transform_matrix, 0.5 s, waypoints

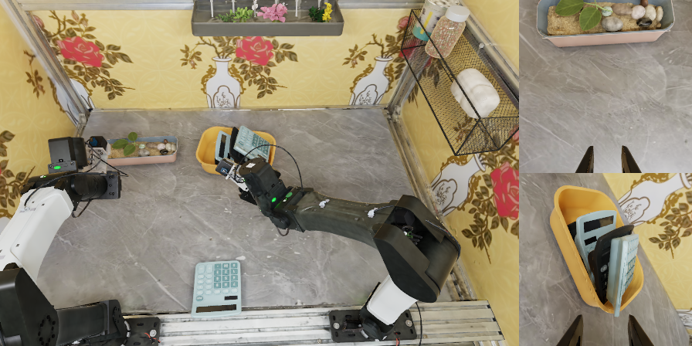R 362 -24 150, 83 22 -52, 55 -52 65, 37. L 335 339 149, 56 -1 -83, -1 -100 0, 23. Camera -108 -15 829, 57 -4 -82, -4 -100 2
right matrix: 0.123 0.552 0.825 0.362 0.825 -0.519 0.224 -0.024 0.551 0.653 -0.519 0.150; gripper: 0.037
left matrix: 0.826 -0.013 0.563 0.335 -0.009 -1.000 -0.010 0.339 0.563 0.004 -0.826 0.149; gripper: 0.023

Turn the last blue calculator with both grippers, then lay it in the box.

right matrix: -0.133 0.674 0.727 0.155 0.935 -0.158 0.317 -0.001 0.328 0.722 -0.609 0.142; gripper: 0.038
left matrix: 0.768 -0.549 0.329 0.219 -0.471 -0.833 -0.291 0.202 0.434 0.069 -0.898 0.125; gripper: 0.022
